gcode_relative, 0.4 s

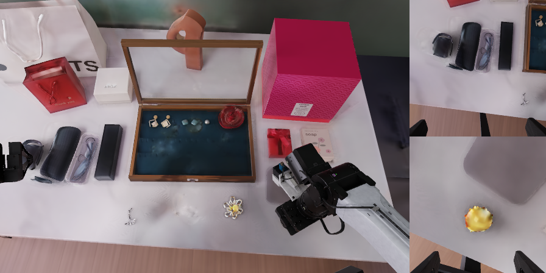R 181 -252 78, 1 2 -100, 41 -91 -1, 74. L 272 352 300, 46 0 -89, 0 -100 0, 95. Camera 24 -13 807, 48 -3 -88, -7 -100 0

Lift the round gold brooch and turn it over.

T1 G91 G1 X0.5 Y-0.3 Z-5.2 A0.1 B-0.1 C0.2 S71.3
